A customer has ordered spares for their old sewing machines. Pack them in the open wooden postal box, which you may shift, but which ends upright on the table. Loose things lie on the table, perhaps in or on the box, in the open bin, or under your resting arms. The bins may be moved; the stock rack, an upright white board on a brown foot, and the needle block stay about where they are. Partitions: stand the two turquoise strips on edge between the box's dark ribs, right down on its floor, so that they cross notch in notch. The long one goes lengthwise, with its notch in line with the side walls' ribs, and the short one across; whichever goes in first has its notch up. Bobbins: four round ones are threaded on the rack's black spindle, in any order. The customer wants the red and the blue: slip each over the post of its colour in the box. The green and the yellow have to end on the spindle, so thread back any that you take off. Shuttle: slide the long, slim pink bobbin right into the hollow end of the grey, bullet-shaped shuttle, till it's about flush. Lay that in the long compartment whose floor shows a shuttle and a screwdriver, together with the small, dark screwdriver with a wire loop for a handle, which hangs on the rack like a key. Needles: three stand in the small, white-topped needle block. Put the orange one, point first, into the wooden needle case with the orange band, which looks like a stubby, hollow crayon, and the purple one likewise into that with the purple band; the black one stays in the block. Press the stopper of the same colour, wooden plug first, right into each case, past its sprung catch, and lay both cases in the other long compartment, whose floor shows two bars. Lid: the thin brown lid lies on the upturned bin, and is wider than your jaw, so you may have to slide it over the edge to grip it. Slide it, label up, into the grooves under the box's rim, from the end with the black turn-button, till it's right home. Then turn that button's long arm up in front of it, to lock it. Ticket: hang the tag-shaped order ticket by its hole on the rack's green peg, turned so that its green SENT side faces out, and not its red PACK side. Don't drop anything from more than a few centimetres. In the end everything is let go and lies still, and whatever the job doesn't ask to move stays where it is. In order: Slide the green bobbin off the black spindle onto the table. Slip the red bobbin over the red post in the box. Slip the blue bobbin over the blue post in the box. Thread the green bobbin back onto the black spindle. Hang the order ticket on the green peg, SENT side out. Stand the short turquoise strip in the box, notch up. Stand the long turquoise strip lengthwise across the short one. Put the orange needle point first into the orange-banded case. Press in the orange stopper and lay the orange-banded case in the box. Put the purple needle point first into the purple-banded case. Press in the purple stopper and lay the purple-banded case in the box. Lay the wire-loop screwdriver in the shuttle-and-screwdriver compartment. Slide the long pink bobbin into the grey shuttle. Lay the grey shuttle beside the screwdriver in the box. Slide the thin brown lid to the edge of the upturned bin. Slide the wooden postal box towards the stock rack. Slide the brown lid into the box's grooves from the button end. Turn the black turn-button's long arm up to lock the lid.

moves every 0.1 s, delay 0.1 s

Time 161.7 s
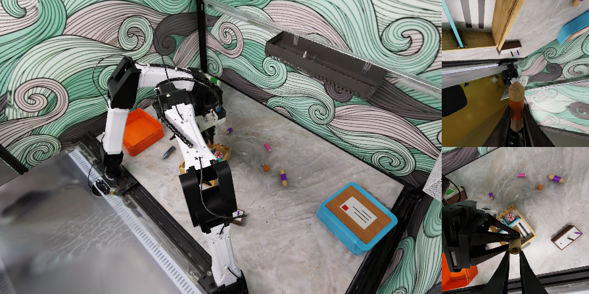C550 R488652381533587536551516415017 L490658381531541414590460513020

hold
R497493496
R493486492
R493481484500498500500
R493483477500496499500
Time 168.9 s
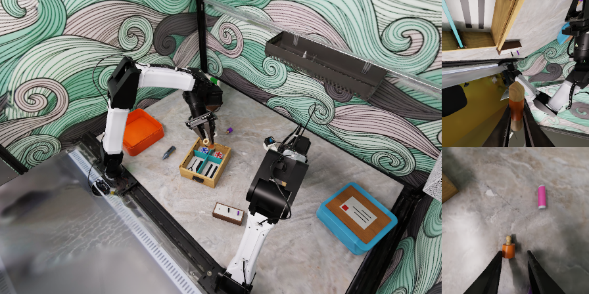C550 R550702390477582552591498542040 L490658381531541414590460513020

R493507497
R493507497
R493507496
R493507496
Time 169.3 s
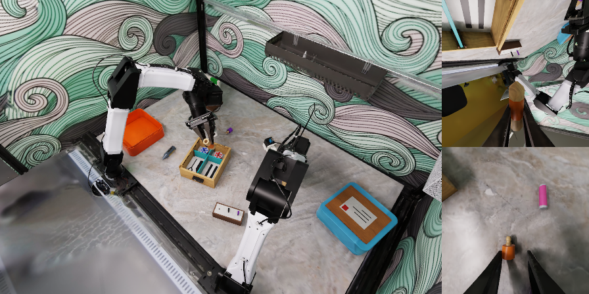C550 R550703390477582552591498542040 L490658381531541414590460513020

R494505497
R498502499
hold
hold
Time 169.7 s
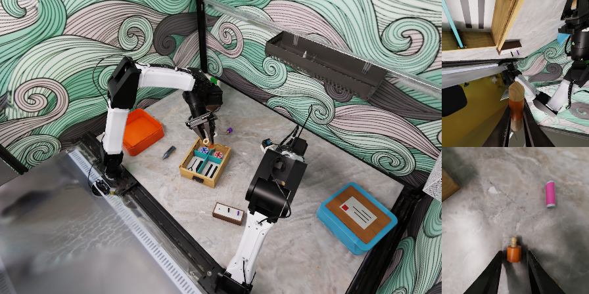C550 R548705389476583551590500543040 L490658381531541414590460513020

hold
R501500499499500499469
R501500499499500499469
R501500499499500499484
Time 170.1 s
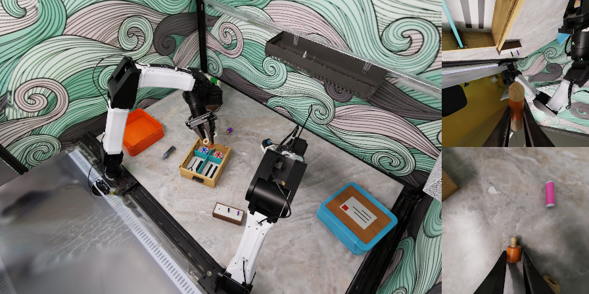C550 R548705389476583551591500542019 L490658381531541414590460513020

R501500499499500499492
R501500499499500499492
R501500499499500499492
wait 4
R500491499 L504502505501500497490
R499481499499500501490 L507504510503499495490
R496470492499503502490 L516509519505500489490
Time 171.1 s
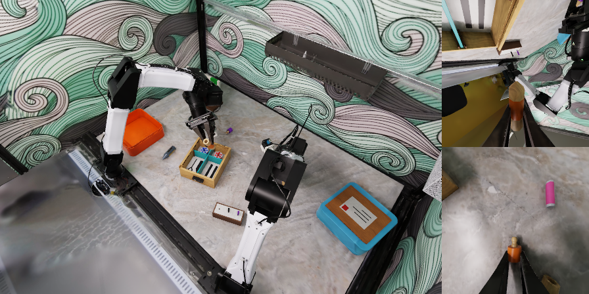C550 R548705389477584550591500542019 L491659381531541414591460513020

R492459488499505503490 L524511526508500482490
R486455480500509504490 L528511531509500479490
R480459473499512506490 L528509531510500478490
R477472470497512508490 L525504526509500479490
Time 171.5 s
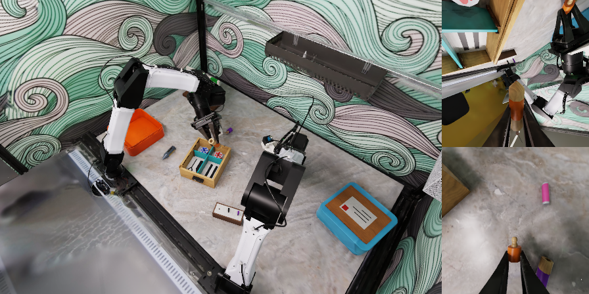C550 R546695382480585548593502536019 L497665388536542417585449511020

R476478469496513509490 L522501522508500481490
R476480468496514509490 L520500520507500483490
R475478465495515509490 L520499520506500484490
R482480478498511507490 L516497515505500486490
